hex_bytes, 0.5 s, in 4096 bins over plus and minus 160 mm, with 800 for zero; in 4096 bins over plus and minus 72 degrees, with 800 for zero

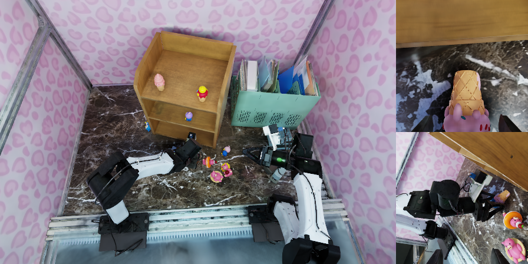R 175 736 313, -90 26 35, 40 81 43, 43. L -49 945 380, 16 86 48, 95 0 -30, 60. Camera 972, -1 88 47, 100 1 0

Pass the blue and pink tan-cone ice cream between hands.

8008008008008008008738008008008017FF7F5FFF
